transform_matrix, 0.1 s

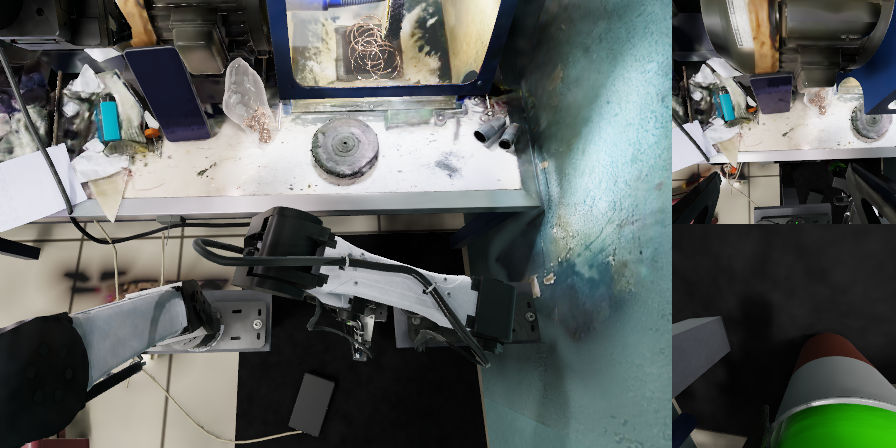R 33 -78 107, -8 -20 -98, 11 97 -21, 17. L 274 249 697, 47 -2 -88, -2 -100 2, 91. Camera -8 1 975, 28 -1 -96, -3 -100 0
right matrix: -0.991 0.114 -0.076 0.033 0.127 0.971 -0.202 -0.078 0.051 -0.209 -0.977 0.107; gripper: 0.017
left matrix: 0.885 -0.017 0.466 0.274 -0.007 -1.000 -0.023 0.249 0.466 0.017 -0.884 0.697; gripper: 0.091

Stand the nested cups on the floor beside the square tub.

right matrix: -0.992 0.108 -0.061 0.037 0.117 0.975 -0.187 -0.072 0.039 -0.193 -0.980 0.097; gripper: 0.012
left matrix: 0.884 -0.017 0.467 0.274 -0.007 -1.000 -0.023 0.249 0.467 0.017 -0.884 0.697; gripper: 0.092
